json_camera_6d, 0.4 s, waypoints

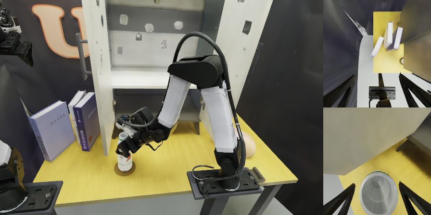R -156 161 747, -69 36 62, 47 -42 77, 92. L -466 -142 544, -13 52 84, 99 -1 16, 92. Camera 683, 7 -85 -52
{"right": {"position": [-0.156, 0.161, 0.747], "rotation": [-0.544, -0.830, -0.123, 0.473, -0.425, 0.772], "gripper": 0.092}, "left": {"position": [-0.466, -0.142, 0.544], "rotation": [-0.093, -0.855, 0.511, 0.987, -0.010, 0.162], "gripper": 0.092}}

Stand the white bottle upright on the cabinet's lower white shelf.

{"right": {"position": [-0.162, 0.170, 0.758], "rotation": [-0.545, -0.830, -0.115, 0.475, -0.419, 0.774], "gripper": 0.092}, "left": {"position": [-0.466, -0.142, 0.544], "rotation": [-0.093, -0.855, 0.511, 0.987, -0.010, 0.162], "gripper": 0.092}}
